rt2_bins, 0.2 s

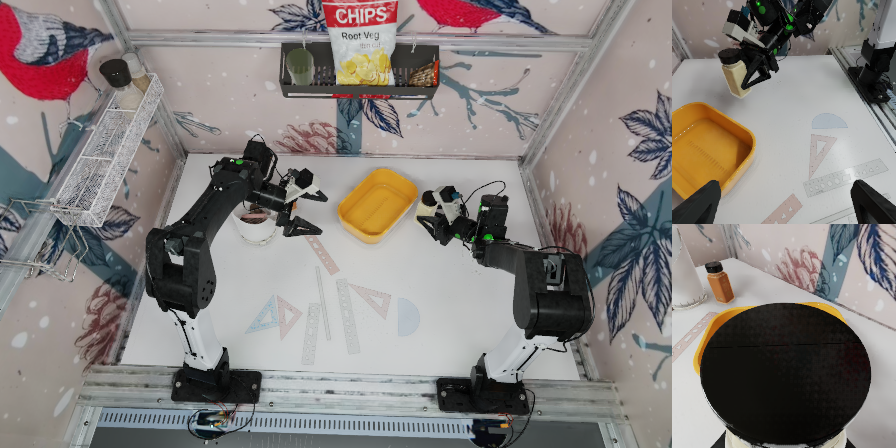R 425 -197 130, 61 71 -35, 75 -66 -3, 42. L 341 77 240, -9 -91 -41, -100 9 1, 88. Camera -173 17 969, 55 2 -83, 3 -100 -1

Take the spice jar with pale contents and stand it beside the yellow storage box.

0 137 114 117 128 128 110 255 128 128 128 128 128 128 0
